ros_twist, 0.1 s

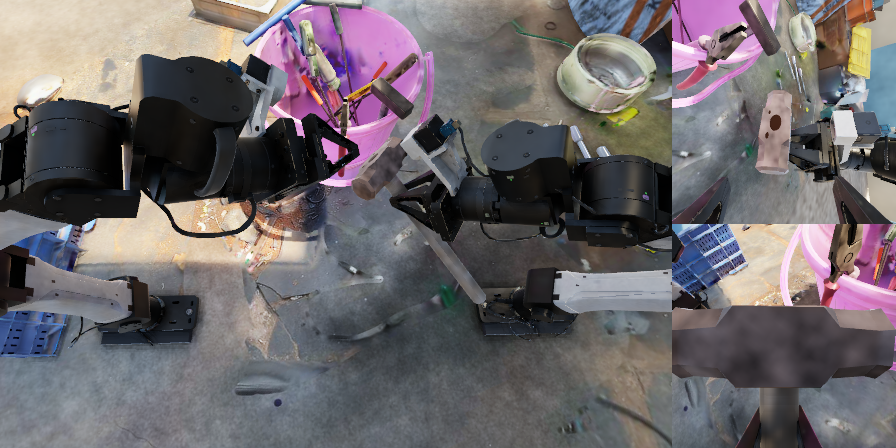R 125 -95 302, 33 72 -60, 80 -55 -23, 21. L 129 10 397, 37 -76 -54, -14 -62 77, 75. Camera -88 8 745, 36 -1 -93, -2 -100 0

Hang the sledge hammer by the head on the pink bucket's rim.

right_twist: {linear: {x: -0.001, y: 0.004, z: -0.001}, angular: {x: 0.00, y: 0.00, z: 0.00}}
right_gripper: {position: 0.000}
left_twist: {linear: {x: 0.032, y: -0.104, z: -0.104}, angular: {x: -0.13, y: -0.11, z: -0.08}}
left_gripper: {position: 0.075}
